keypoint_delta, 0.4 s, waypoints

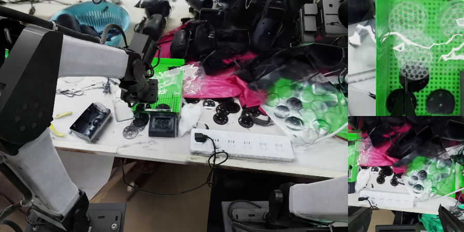R 285 264 369, 1 89 46, 100 -1 -1, 92. L -92 531 451, 5 92 40, 100 -2 -7, 2. Camera 565, 0 81 59, 100 0 0

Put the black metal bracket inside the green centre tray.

R500500500500500500500500500 L496500490485497508494496507
